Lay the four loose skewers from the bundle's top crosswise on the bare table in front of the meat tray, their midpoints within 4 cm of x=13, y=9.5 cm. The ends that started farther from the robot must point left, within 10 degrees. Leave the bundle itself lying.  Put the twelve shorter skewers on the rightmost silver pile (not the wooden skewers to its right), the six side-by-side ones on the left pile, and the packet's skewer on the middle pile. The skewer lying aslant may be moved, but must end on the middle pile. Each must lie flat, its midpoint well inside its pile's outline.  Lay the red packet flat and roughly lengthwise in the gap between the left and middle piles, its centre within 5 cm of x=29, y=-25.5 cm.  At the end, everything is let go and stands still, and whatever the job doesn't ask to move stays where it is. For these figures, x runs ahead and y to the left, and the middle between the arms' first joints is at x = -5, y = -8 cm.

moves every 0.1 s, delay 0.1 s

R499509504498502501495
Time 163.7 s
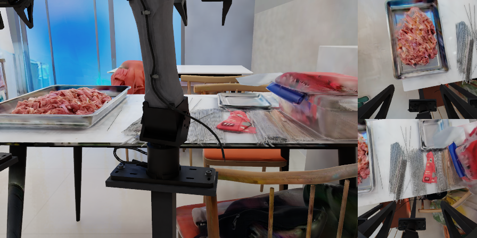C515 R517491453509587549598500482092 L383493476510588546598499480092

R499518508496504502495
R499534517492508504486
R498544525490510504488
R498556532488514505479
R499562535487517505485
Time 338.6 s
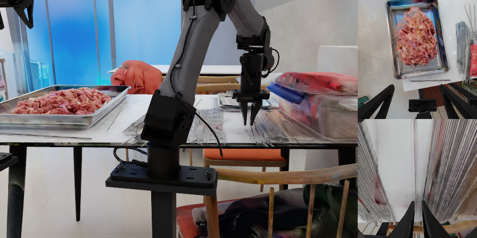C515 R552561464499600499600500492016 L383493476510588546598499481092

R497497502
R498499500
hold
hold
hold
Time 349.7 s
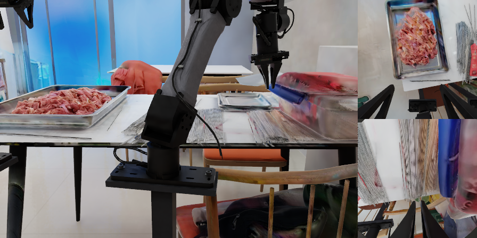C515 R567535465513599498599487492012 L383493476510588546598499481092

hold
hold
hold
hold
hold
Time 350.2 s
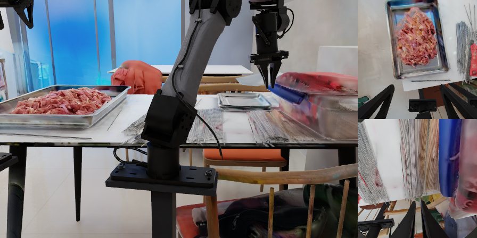C515 R566535465513599498599487491012 L383493476510588546598499481092

hold
hold
hold
hold
hold
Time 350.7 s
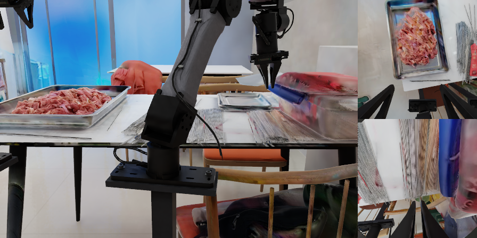C515 R566535465513599498599487491012 L383493476510588546598499481092

hold
hold
hold
hold
hold
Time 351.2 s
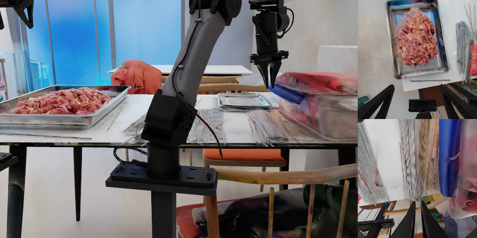C515 R566535465513599498599487491012 L383493476510588546598499481092

done
